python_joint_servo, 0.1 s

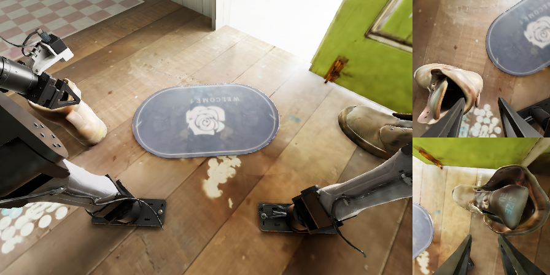R joints -71 98 102 -80 -18 -34, 167 -546 221, 38 -10 -92, -55 -83 -13, 46. L joints 46 82 83 -78 25 70, 241 380 212, 43 -15 -89, -44 -89 -6, 58. Camera -81 -4 546, 52 5 -85, 4 -100 -3
right.servo_j([-1.246, 1.706, 1.774, -1.394, -0.320, -0.600])
right.gripper.move(0.046)
left.servo_j([0.798, 1.425, 1.442, -1.364, 0.436, 1.228])
left.gripper.move(0.058)

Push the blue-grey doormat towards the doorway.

right.servo_j([-1.182, 1.589, 1.721, -1.359, -0.341, -0.596])
right.gripper.move(0.040)
left.servo_j([0.800, 1.328, 1.396, -1.325, 0.538, 1.141])
